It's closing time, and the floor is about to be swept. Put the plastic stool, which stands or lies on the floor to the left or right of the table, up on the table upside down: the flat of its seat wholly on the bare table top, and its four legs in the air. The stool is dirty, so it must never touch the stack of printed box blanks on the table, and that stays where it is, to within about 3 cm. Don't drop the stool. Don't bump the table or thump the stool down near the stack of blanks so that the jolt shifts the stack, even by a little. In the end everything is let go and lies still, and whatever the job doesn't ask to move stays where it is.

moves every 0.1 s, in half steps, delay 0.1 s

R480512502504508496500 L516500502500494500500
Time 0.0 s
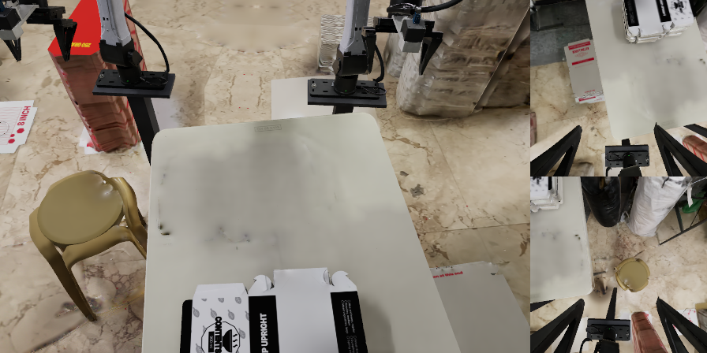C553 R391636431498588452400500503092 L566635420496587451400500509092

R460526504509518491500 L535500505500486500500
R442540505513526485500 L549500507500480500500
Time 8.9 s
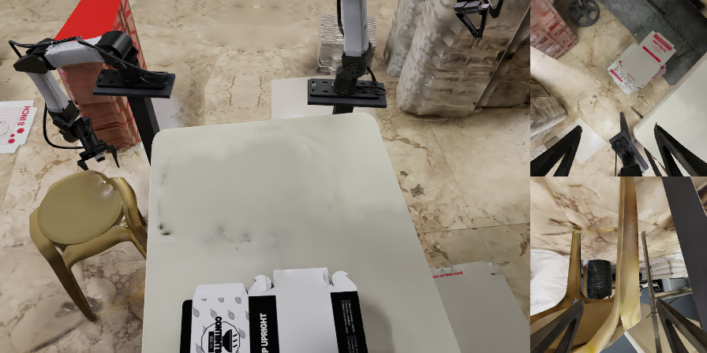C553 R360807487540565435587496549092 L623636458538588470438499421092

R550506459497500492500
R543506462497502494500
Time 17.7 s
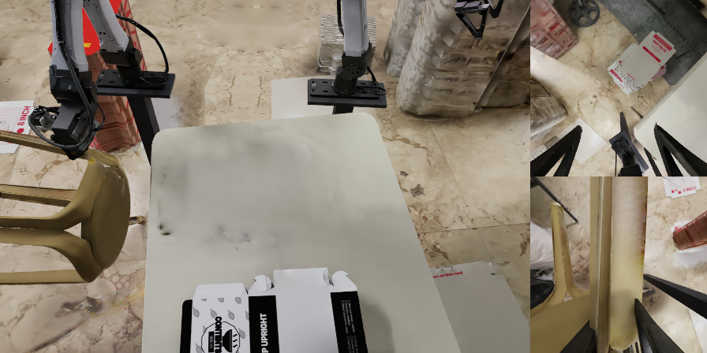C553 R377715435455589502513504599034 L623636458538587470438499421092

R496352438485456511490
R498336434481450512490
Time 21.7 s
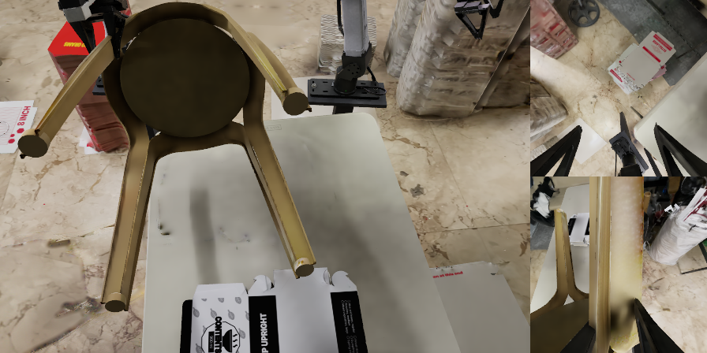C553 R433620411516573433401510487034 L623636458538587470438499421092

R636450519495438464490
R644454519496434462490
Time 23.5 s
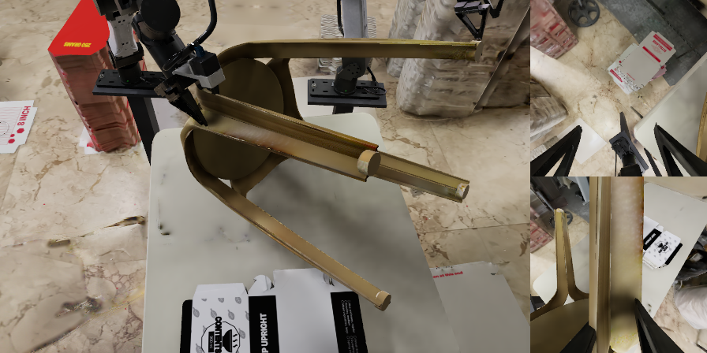C553 R480636388554569451431503428034 L623636458538587470438499421092

R599452529496444456490
R588444538498448458490
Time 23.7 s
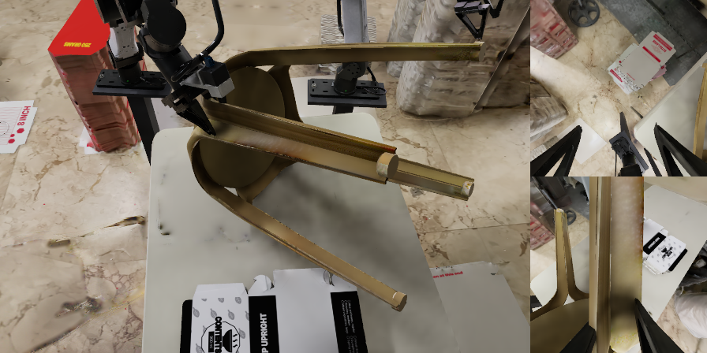C553 R484638385556568453434502425034 L623636458538587470438499421092

R583440544500450458490
R581442545502452460490
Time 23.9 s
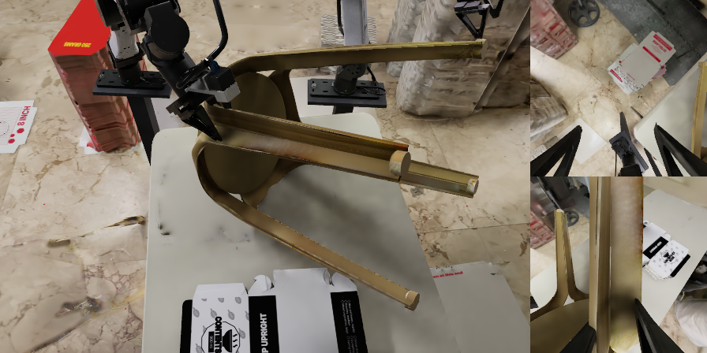C553 R486639384559566453437501422034 L623636458538587470438499421092

R578446543502454460490
R574450541502454462490
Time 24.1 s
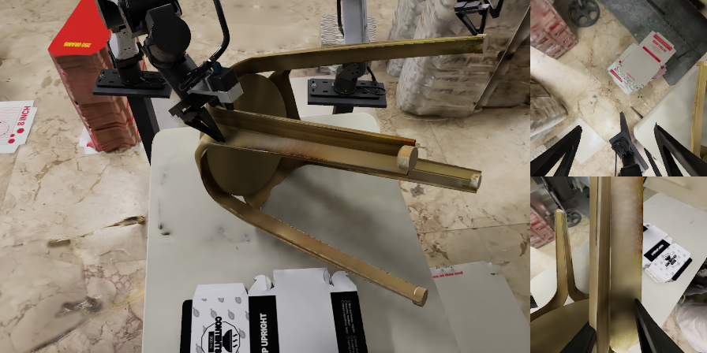C553 R487639383561565454439501421034 L623636458538587470438499421092

R572452543505454463490
R572454543505454463490
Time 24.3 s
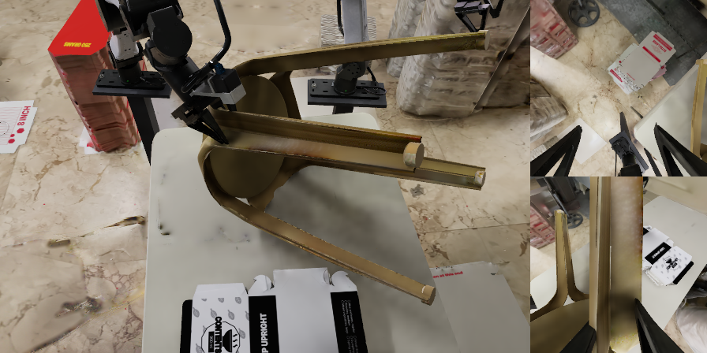C553 R489639382562564454440501420034 L623636458538587470438499421092

R568458544505456465490
R563458548505458467490
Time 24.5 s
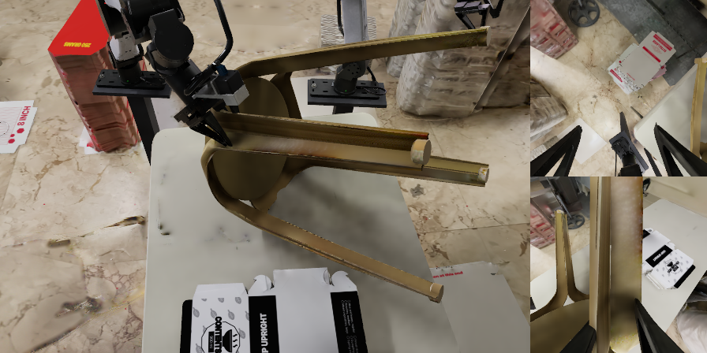C553 R490639381564563455442501419034 L623636458538587470438499421092

R561458548507460467490
R559460549507460467490
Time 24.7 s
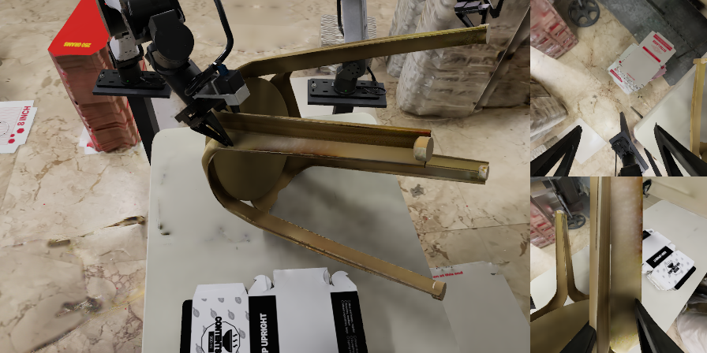C553 R490639381564562455443500418034 L623636458538587470438499421092

R559460549507460467490
R559460549507462467490
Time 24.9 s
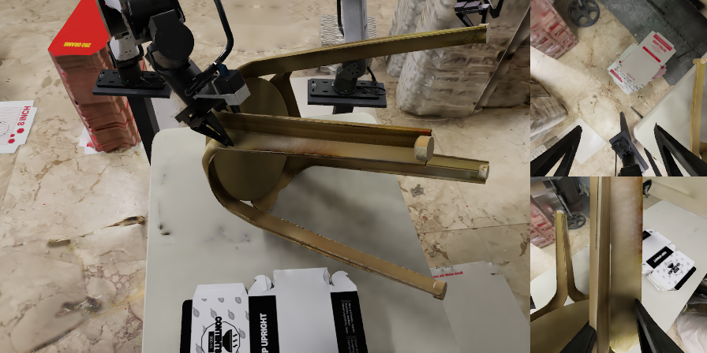C553 R490639381564562455443500418034 L623636458538587470438499421092

R557460549509462467490
R553462551509464469490
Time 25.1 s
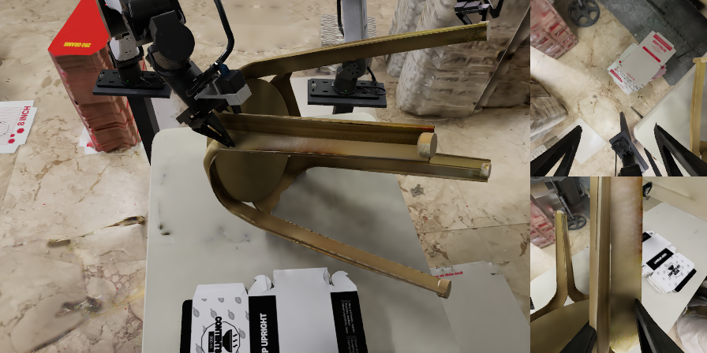C553 R491639380565561455444500417034 L623636458538587470438499421092

R547462556511464471490
R545462556511466473490
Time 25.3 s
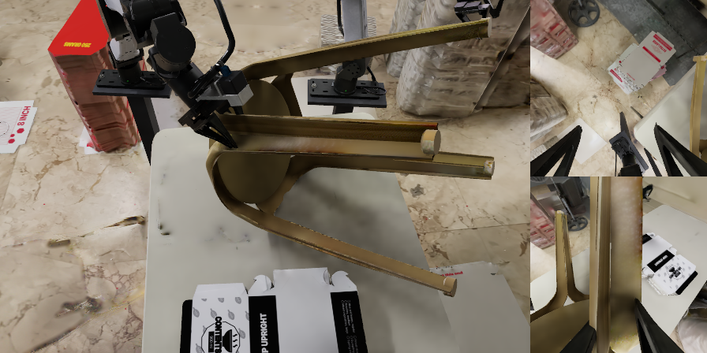C553 R492639380567560456445500417034 L623636458538587470438499421092

R541464552512468475490
R535466547510472477490
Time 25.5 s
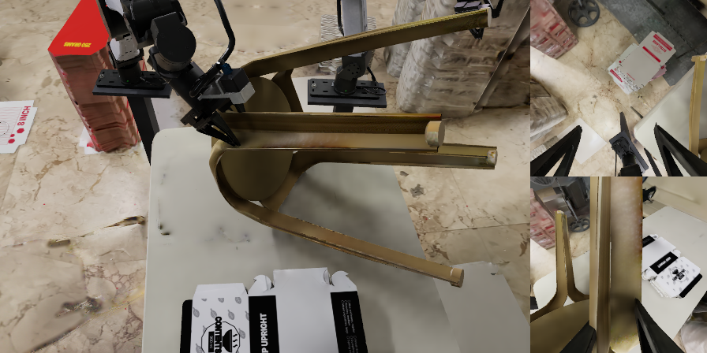C553 R494638381569559458447502415034 L623636458538587470438499421092

R528472544510474481490
R522480538510478483490
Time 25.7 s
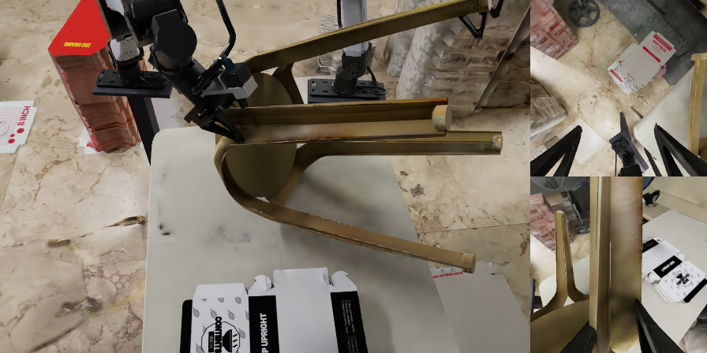C553 R495636382572557461450504413034 L623636458538587470438499421092

R517480531509482485490
R514488525507486489490
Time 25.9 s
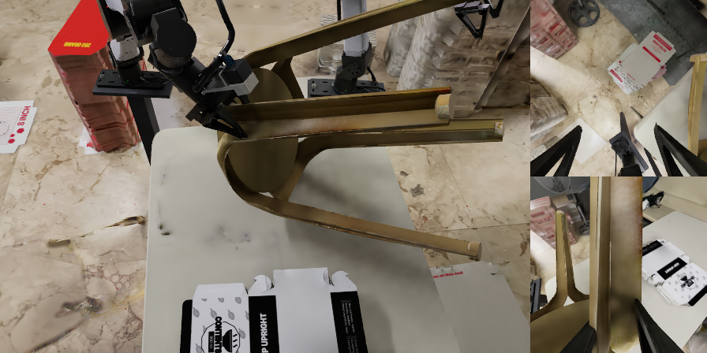C553 R496636384575556463453506412034 L623636458538587470438499421092

R510490519505490491490
R507492513503492494490
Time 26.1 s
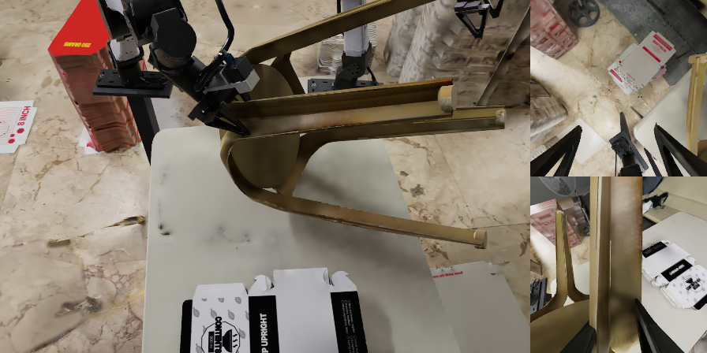C553 R497635385577555466455508411034 L623636458538587470438499421092

R503494510504494496490
R501494506
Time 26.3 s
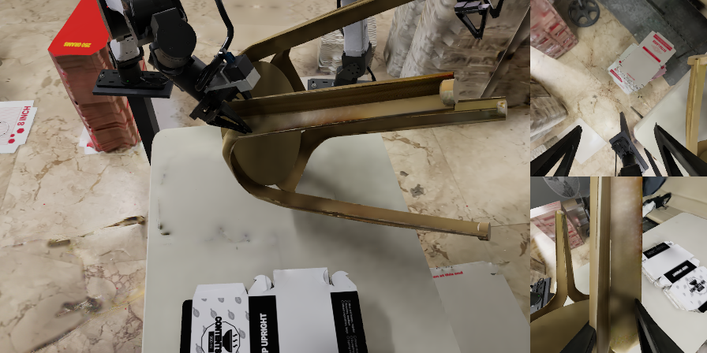C553 R498635386578554468457509410034 L623636458538587470438499421092

R498496502
hold
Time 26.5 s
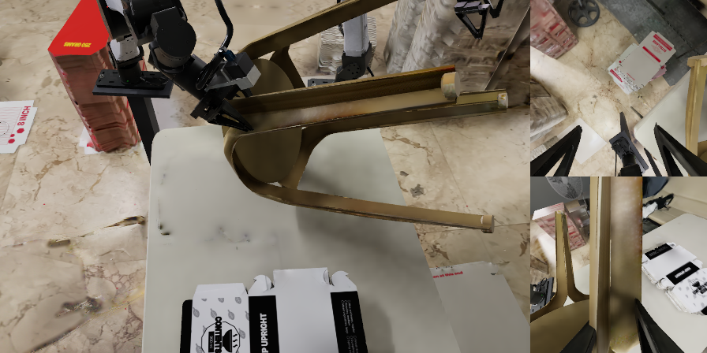C553 R498634387579553469458510410034 L623636458538587470438499421092

R498504498
R498506498
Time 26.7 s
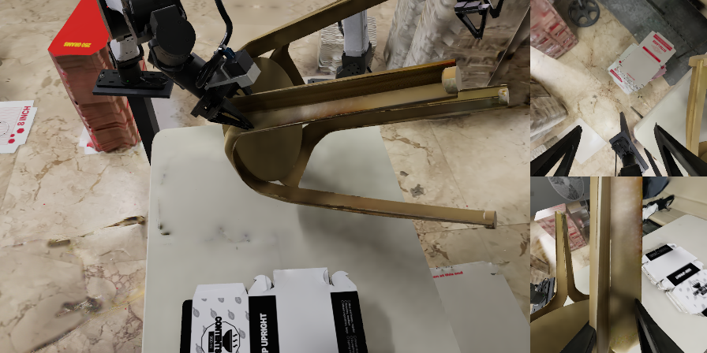C553 R498633387580552470459510409034 L623636458538587470438499421092

R500506498
R500508496
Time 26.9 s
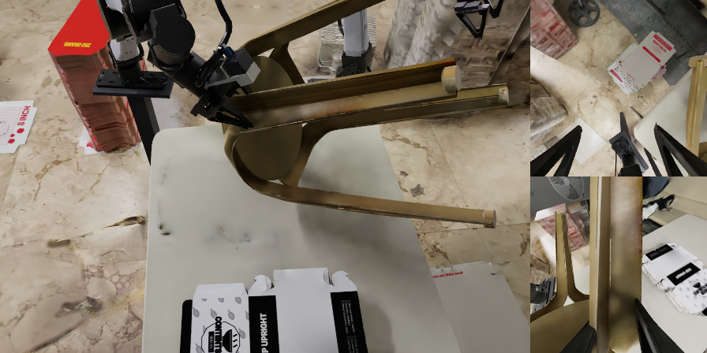C553 R498633387580552470459510409034 L623636458538587470438499421092

R500508496
R513518485496496496490
R528530475493492493490
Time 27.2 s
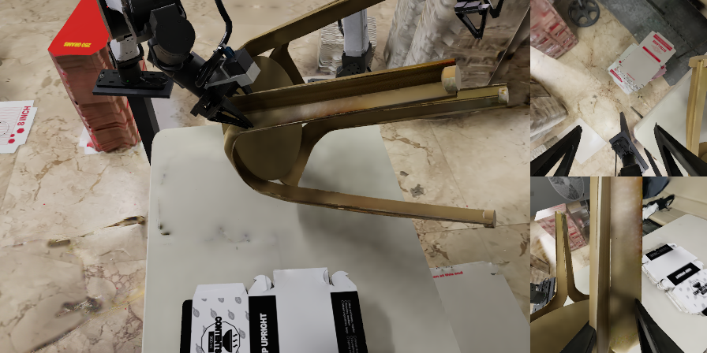C553 R498633387580552470459510409034 L623636458538587470438499421092

R536544473493488491490
R534562477497486494490
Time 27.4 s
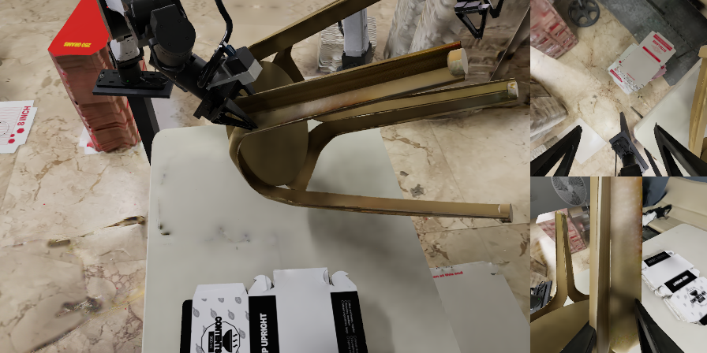C553 R501631384583546468461507408034 L623636458538587470438499421092

R532576481502484498490
R530578479500484498490
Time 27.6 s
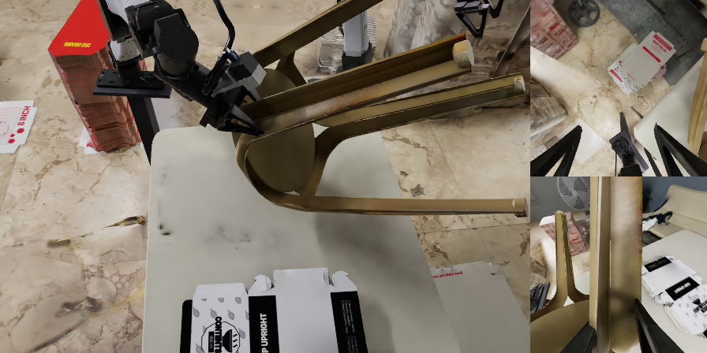C553 R504633382585543470464506407034 L623636458538587470438499421092

R528572481498486498490
R529566483498486498490
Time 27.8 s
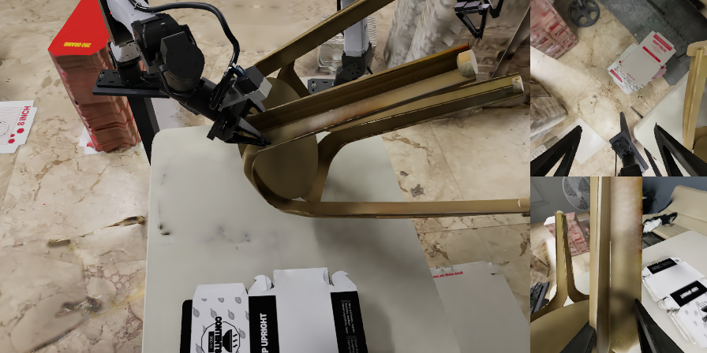C553 R506638381587541473467506406034 L623636458538587470438499421092

R515562491500490498490
R506558495500490496490
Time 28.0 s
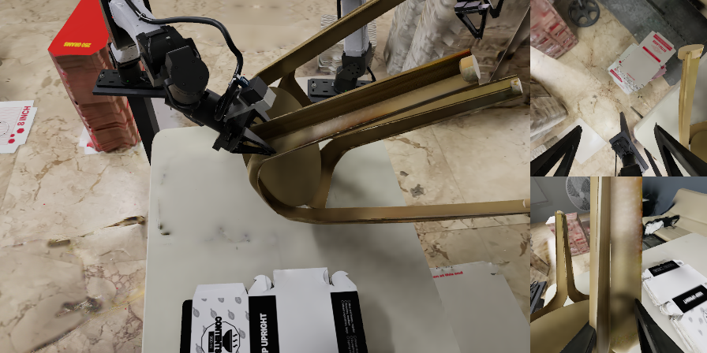C553 R508642379588540475470505405034 L623636458538587470438499421092

R484548503499494494490
R465536513500498496490
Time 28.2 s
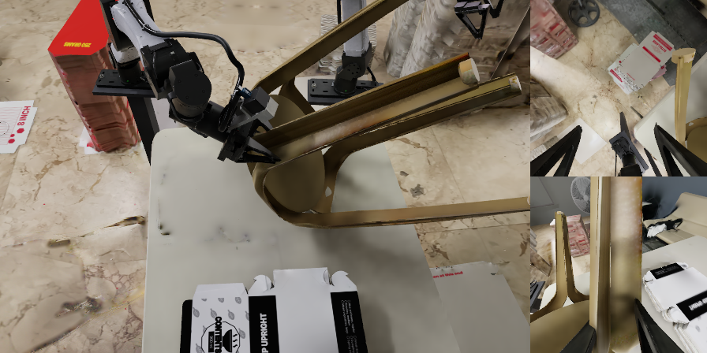C553 R510645378591535477473506404034 L623636458538587470438499421092

R446534519500502498490
R436532522500504498490
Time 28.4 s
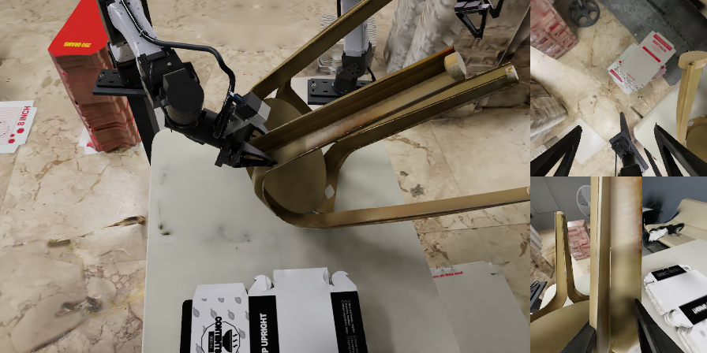C553 R508646378593531478475506403034 L623636458538587470438499421092

R422538523501504494505
R410544523501504492500
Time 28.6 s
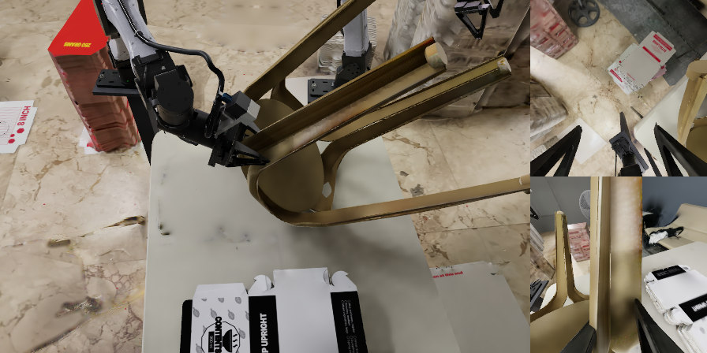C553 R504648380594527479476506403034 L623636458538587470438499421092

R427538519502506496500
R427542519504506498500
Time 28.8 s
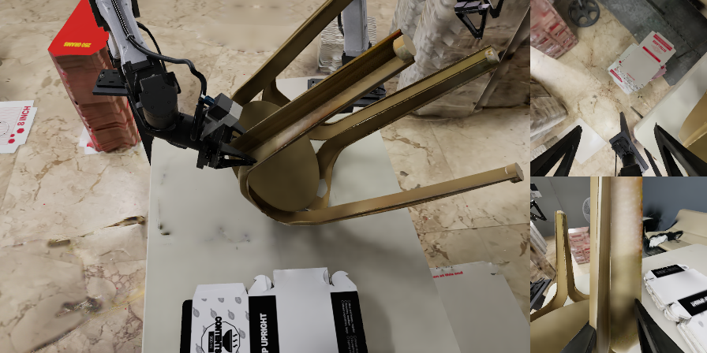C553 R498650381595522479477506403034 L623636458538587470438499421092

R423548519502508496500
R427550519502506496500
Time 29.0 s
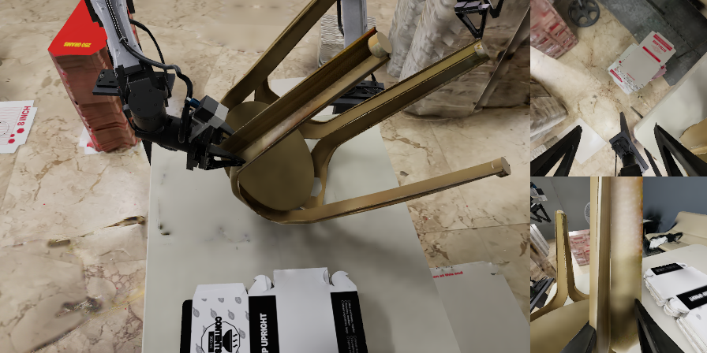C553 R493651382596519480478506403034 L623636458538587470438499421092

R421562515504508498507
R419572514506510497500
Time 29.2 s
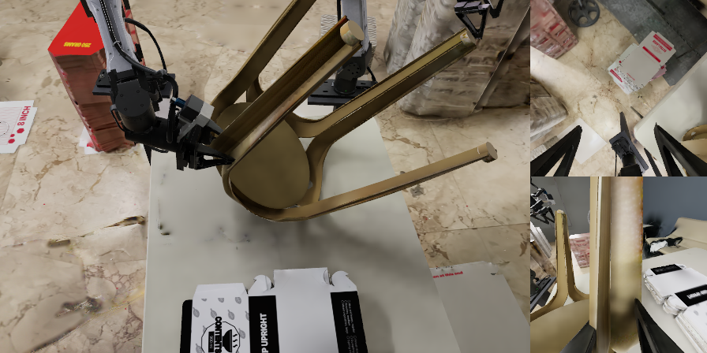C553 R488652384597514481480506402034 L623636458538587470438499421092

R427574513506510499500
R427588511508512499500
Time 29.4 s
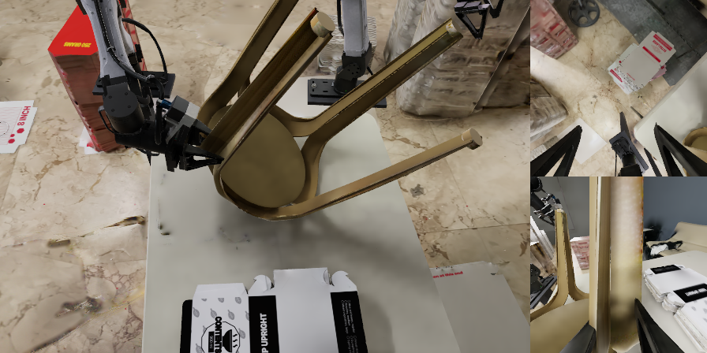C553 R482654386598510482482505402034 L623636458538587470438499421092

R427598509508514499500
R434596506510514501500
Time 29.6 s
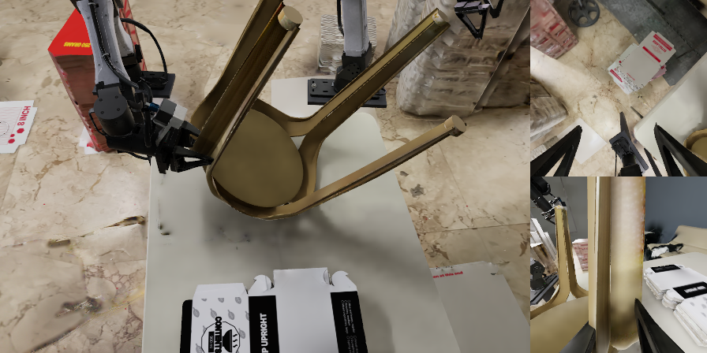C553 R478656387598506483483504401034 L623636458538587470438499421092

R436606502512516501500
R438616500514516501500
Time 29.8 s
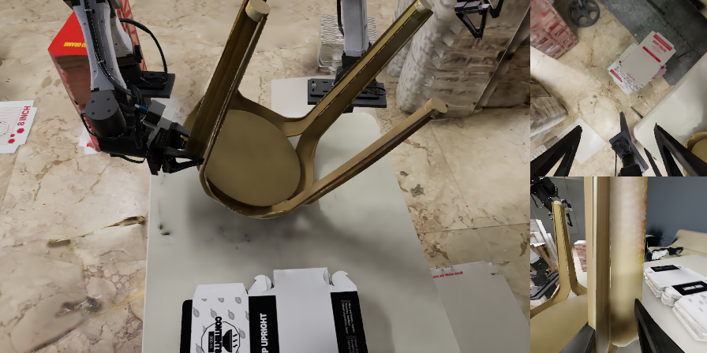C553 R473658389599503485484502401034 L623636458538587470438499421092

R453612494518518502500
R461618488520518504500
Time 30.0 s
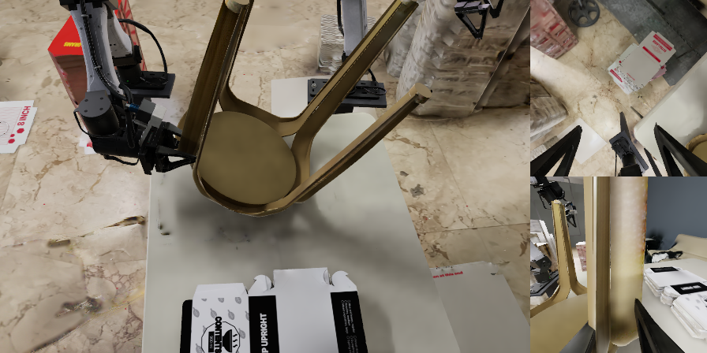C553 R469659390599500486486500401034 L623636458538587470438499421092

R465622487520520504500
R463630487522520504500
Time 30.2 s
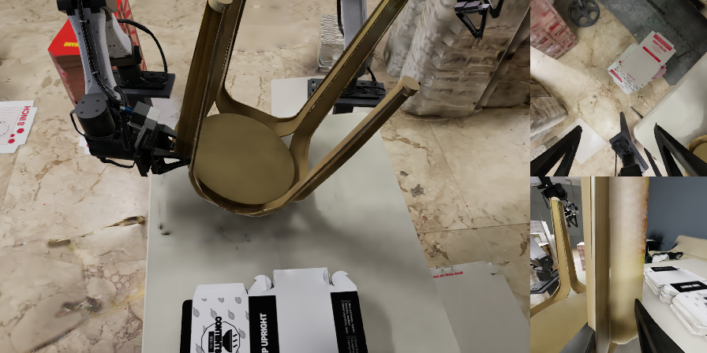C553 R467660391599498486486499401034 L623636458538587470438499421092

R465632489522520504500
R475620488522520504500
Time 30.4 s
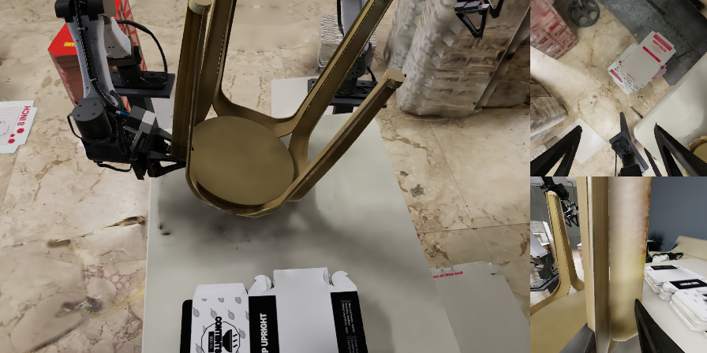C553 R464663391599497486486499401034 L623636458538587470438499421092

R481612490520520504500
R485604491518520504500
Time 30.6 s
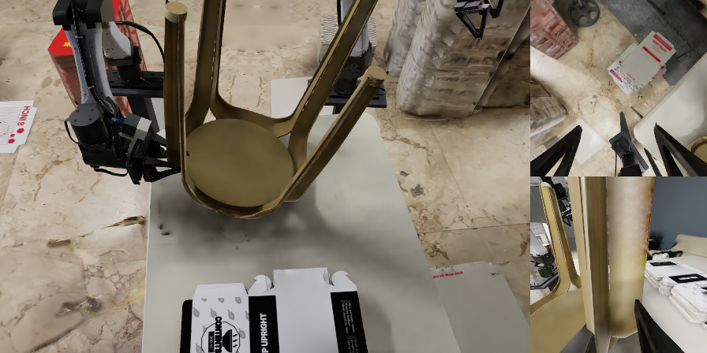C553 R462666391599497486486501401034 L623636458538587470438499421092

R485604493518520504500
R487602493518520504500
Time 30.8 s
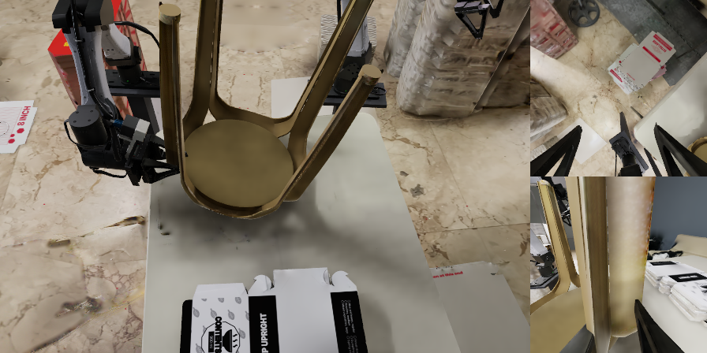C553 R461667391599497486486501401034 L623636458538587470438499421092

R487602493516520504500
R489602495516520504500
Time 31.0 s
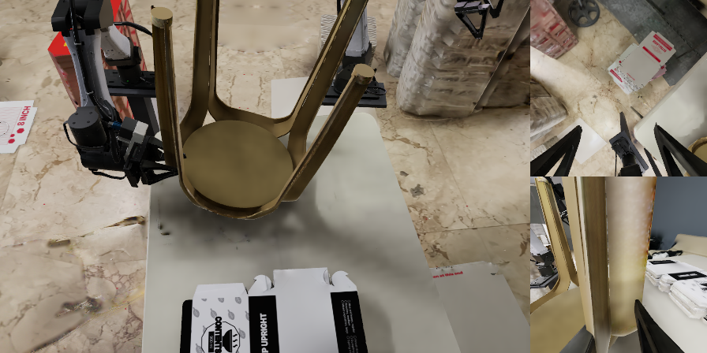C553 R460669391599496486486502401034 L623636458538587470438499421092

R487604495516518502500
R489600495516518502500
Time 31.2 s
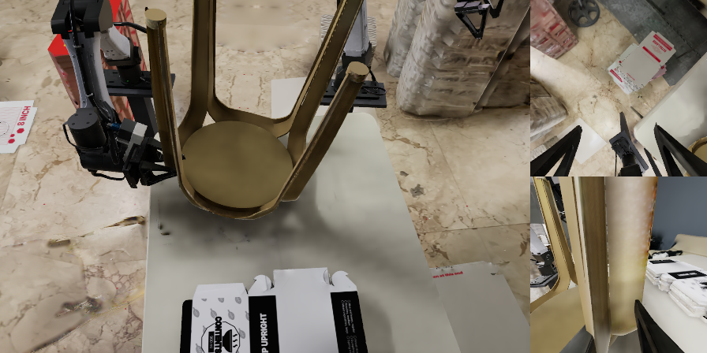C553 R460670391599496486486501401034 L623636458538587470438499421092

R493598495518520504500
R497590494518520504500
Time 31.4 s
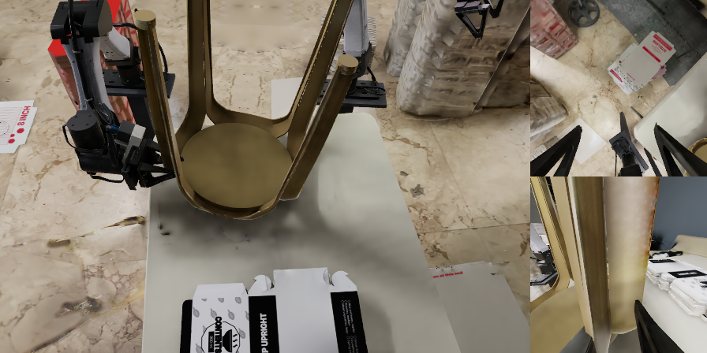C553 R459671391599496486486501401034 L623636458538587470438499421092

R499584494516520504500
R499584494516520504500
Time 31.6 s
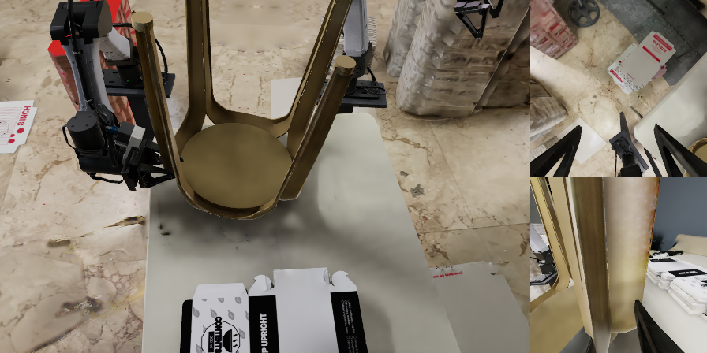C553 R459672391599496486486501401034 L623636458538587470438499421092

R499584494516520504500
R499574492512520503500
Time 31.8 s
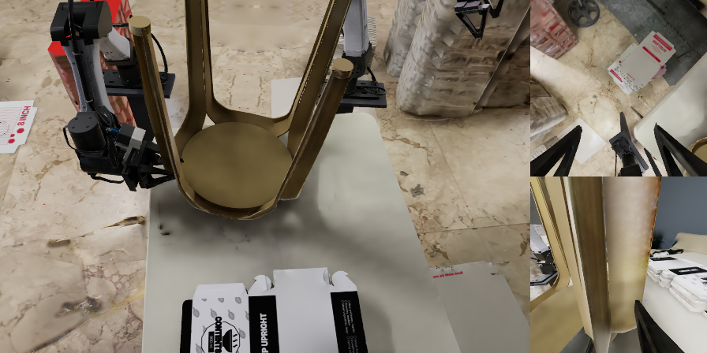C553 R459674391599497486486505401034 L623636458538587470438499421092

R501550488504518504500
R500522482500518502500
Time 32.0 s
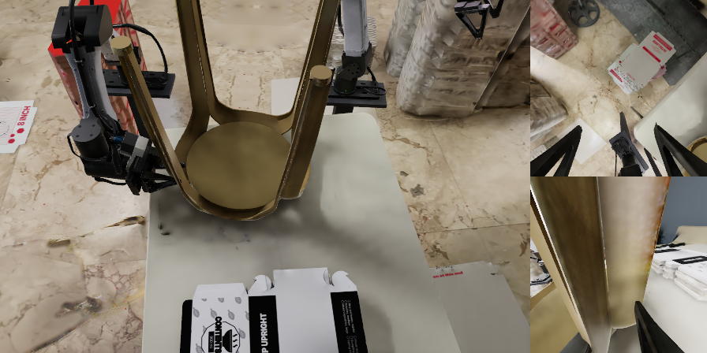C553 R458680393599498485485509402034 L623636458538587470438499421092

R500506480498516500500
R500504478498516500500
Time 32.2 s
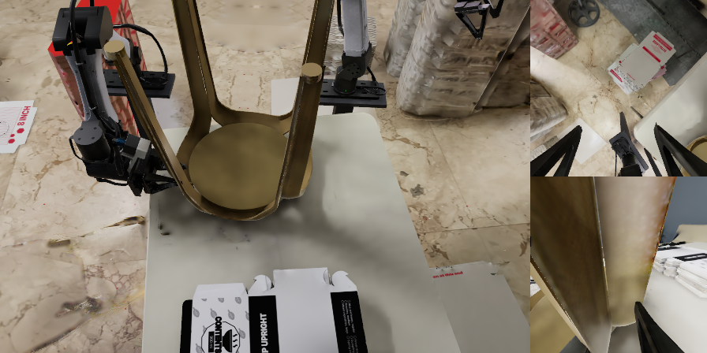C553 R459682393599499485485509402034 L623636458538587470438499421092

R500504480498516500500
R498504480498516500500
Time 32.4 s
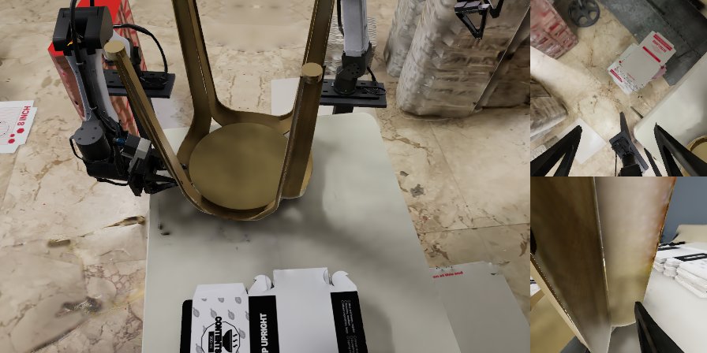C553 R459682393599499484485509402034 L623636458538587470438499421092

R496504480498514500500
R496504480498514500500
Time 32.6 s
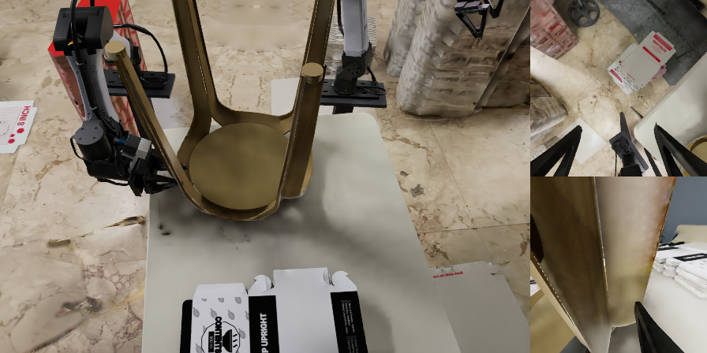C553 R459682393599499484484509402034 L623636458538587470438499421092

R496504482498514500500
R496504482498514500540
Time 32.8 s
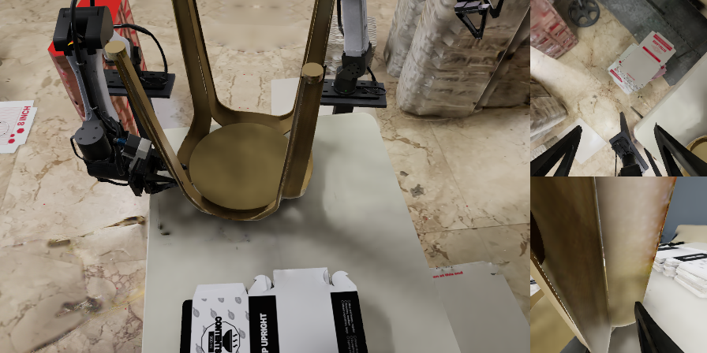C553 R459682393599499484484509402034 L623636458538587470438499421092

R496504482498514500540
R492500483498510500539
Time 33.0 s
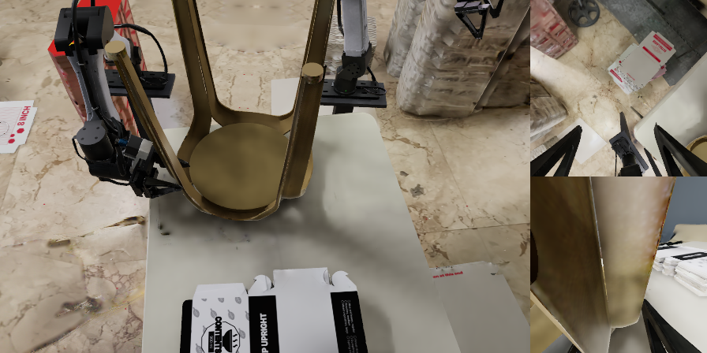C553 R460682392598499481482510402063 L623636458538587470438499421092

R489498487496506500520
R489498493496502500509
